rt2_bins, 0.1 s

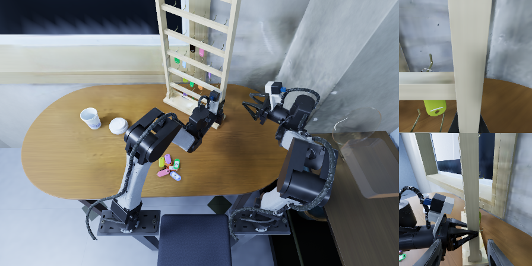R 366 -195 242, 59 80 -2, 80 -59 -7, 52. L 446 -110 145, 84 -54 -1, -54 -84 0, 14. Camera -172 5 835, 55 -3 -83, -1 -100 2

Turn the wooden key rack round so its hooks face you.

0 128 133 128 129 128 136 115 122 133 128 128 128 114 255
